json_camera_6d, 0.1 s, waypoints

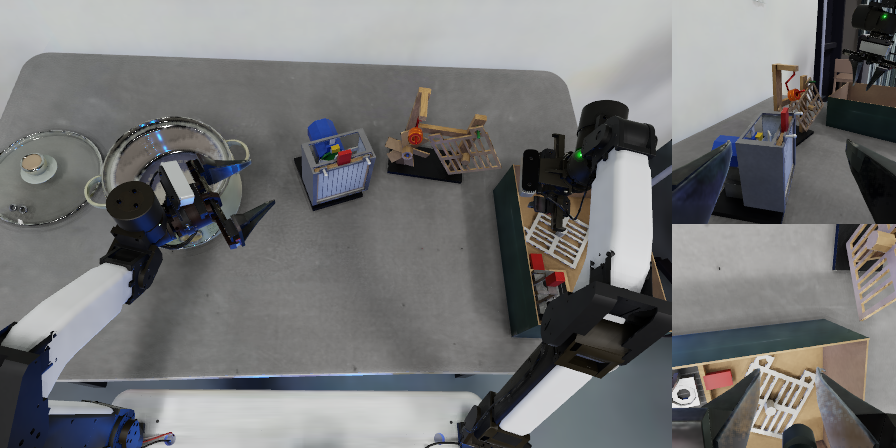R 366 -54 808, -9 22 97, 16 -96 23, 37. L -128 -64 708, 86 -43 29, 51 79 -34, 83. Camera 852, 6 -42 -90
{"right": {"position": [0.366, -0.054, 0.808], "rotation": [-0.984, -0.174, -0.048, 0.158, -0.960, 0.229], "gripper": 0.037}, "left": {"position": [-0.128, -0.064, 0.708], "rotation": [0.082, -0.444, -0.892, 0.512, 0.787, -0.344], "gripper": 0.083}}

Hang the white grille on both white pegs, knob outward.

{"right": {"position": [0.439, -0.023, 0.855], "rotation": [-0.989, 0.135, 0.065, -0.104, -0.928, 0.358], "gripper": 0.038}, "left": {"position": [-0.128, -0.064, 0.708], "rotation": [0.083, -0.442, -0.893, 0.511, 0.788, -0.342], "gripper": 0.084}}
